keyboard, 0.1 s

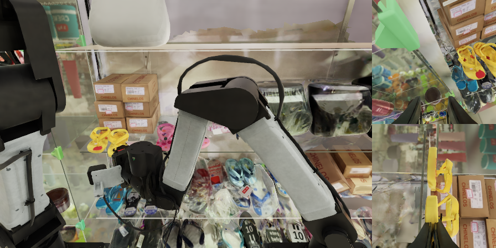R -207 328 507, -65 3 76, -4 -100 0, 4. L -381 52 450, 3 60 80, 93 28 -24, 25. Camera 336, 0 41 91, 100 1 0

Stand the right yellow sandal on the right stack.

R> d7 r13 s12 x4 L> x1
